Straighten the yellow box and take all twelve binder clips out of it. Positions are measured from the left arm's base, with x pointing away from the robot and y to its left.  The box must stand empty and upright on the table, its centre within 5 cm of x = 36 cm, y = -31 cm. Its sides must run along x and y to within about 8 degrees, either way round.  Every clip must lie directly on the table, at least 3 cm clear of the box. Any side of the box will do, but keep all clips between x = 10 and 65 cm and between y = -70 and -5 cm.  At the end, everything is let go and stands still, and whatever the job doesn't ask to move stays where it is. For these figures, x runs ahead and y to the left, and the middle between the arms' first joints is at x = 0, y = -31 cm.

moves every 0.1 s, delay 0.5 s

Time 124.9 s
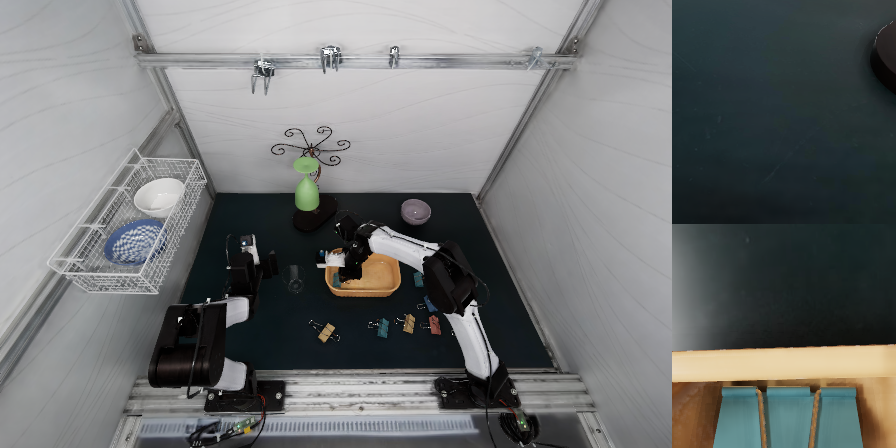C550 R505714370468595498504504600017 L437697382494542590599493510088

R502442497
R501418497
R504423474502504501490
R512442447500509500490
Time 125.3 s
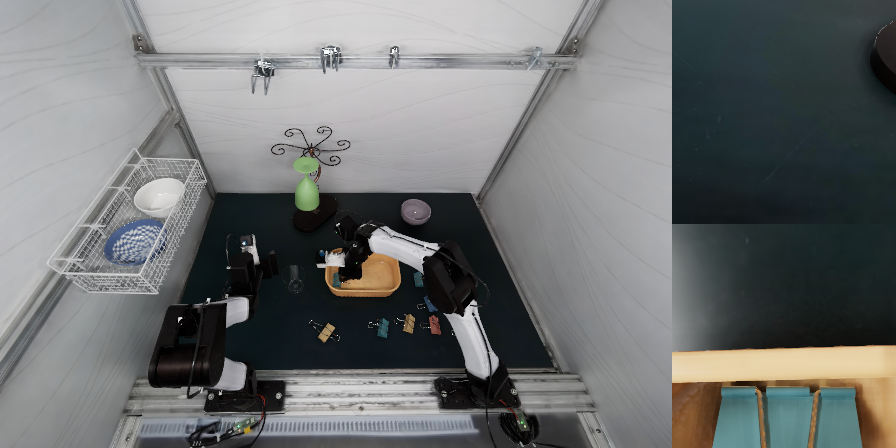C550 R505714370468595498504504600016 L437697382494542590599493510088

R519477420497513496490
R515500416498515496490
R511518427500518497490
R508526438503520499490
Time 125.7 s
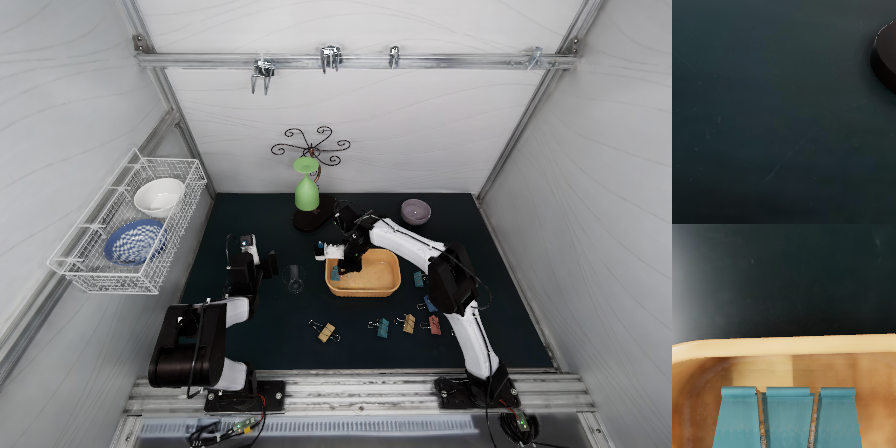C550 R504701371466594500505502600016 L437697382494542590599493510088

R502537462505518502490
R497546480506515504490
R493542500506511505490
R493534510506508505490
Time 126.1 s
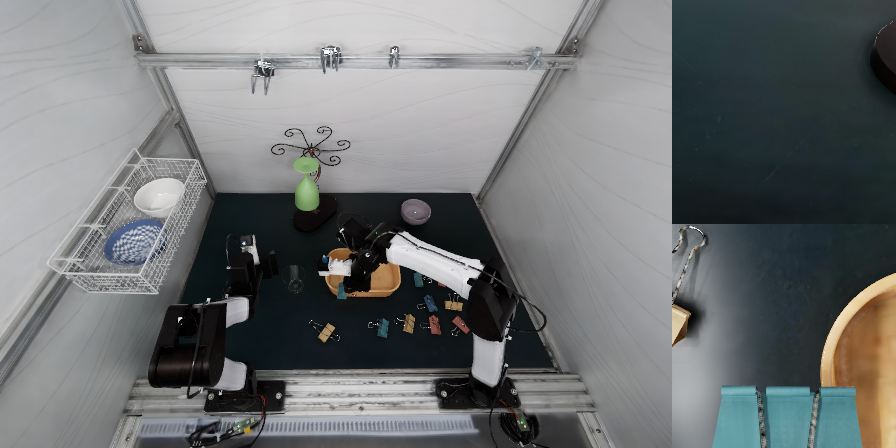C550 R509693344470595498512506599016 L437697382494542590599493510088

R491522512506505505490
R494520510505503503490
R498515507504502501519
R501510505503502500519
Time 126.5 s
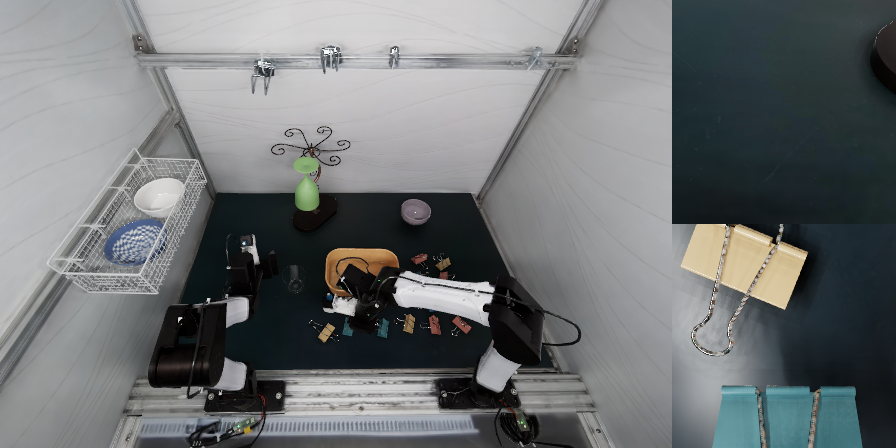C550 R513707326475597500524507597016 L437697382494542590599493510088

R502507505503502500516
R503507504
R503506504
R503505503
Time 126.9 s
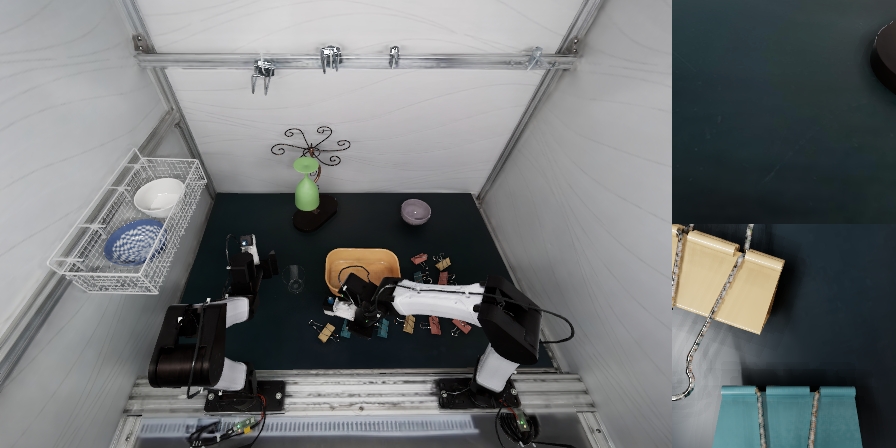C550 R512713327471596504528504596016 L437697382494542590599493510088

R503505504
R503505503
R503504503
R502503502
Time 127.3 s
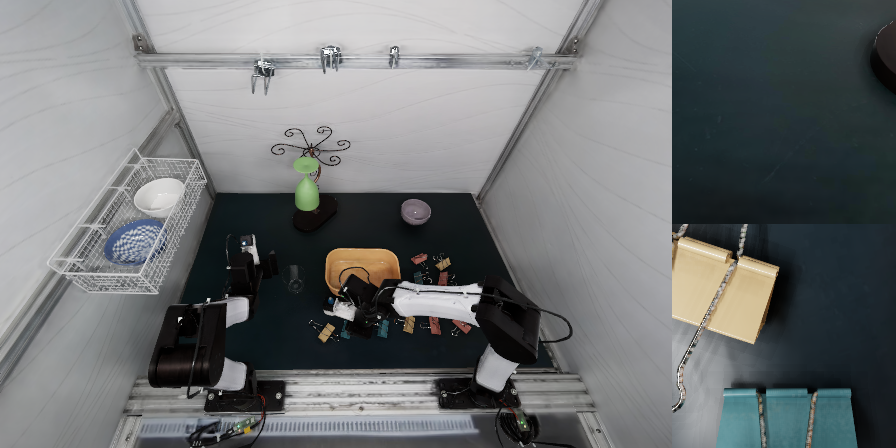C550 R512714328470595505529504596033 L437697382494542590599493510088

R501502501
R501502500
hold
hold
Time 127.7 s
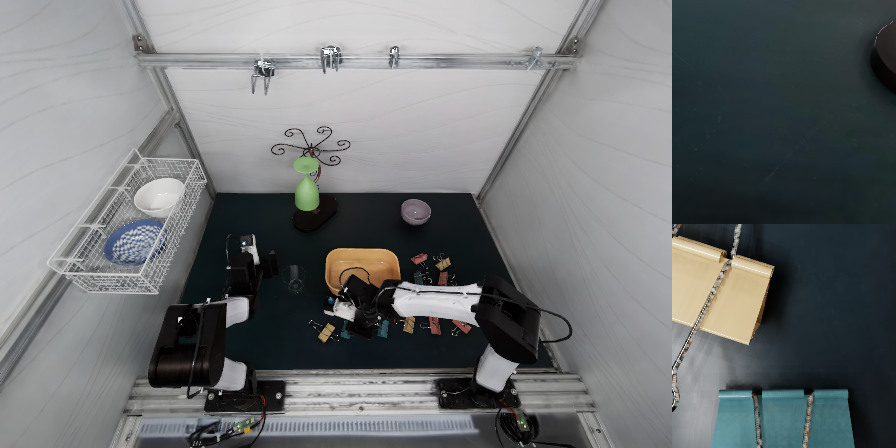C550 R512715328470595506529503596033 L437697382494542590599493510088

hold
hold
R506480497
R512458495
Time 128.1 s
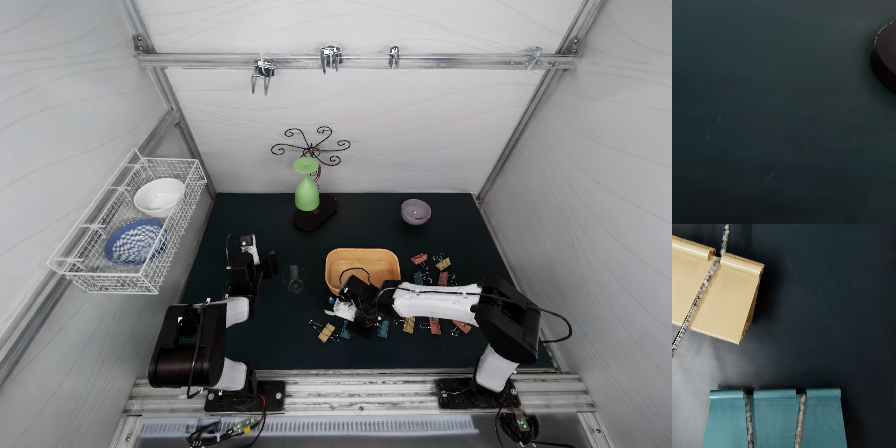C550 R512715328470595507530502595033 L437697382494542590599493510088

R521432496498502499506
R523408499499504501506
R545413501497511499517
R570431496493516495515
R589450491489520491523
R593455487487520490515
R587454486488520492522
